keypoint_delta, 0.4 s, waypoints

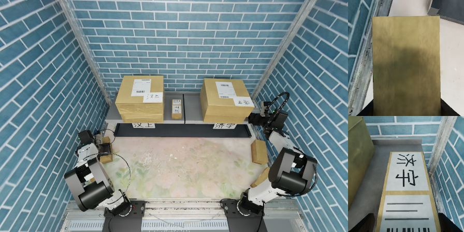R 521 666 576, 2 42 91, 100 -1 -1, 78. L -410 803 386, -13 90 41, 95 1 30, 62. Camera 881, 1 77 64, 100 -2 0

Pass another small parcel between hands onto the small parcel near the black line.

R498496475484510489493518495 L500500500461500488539500512
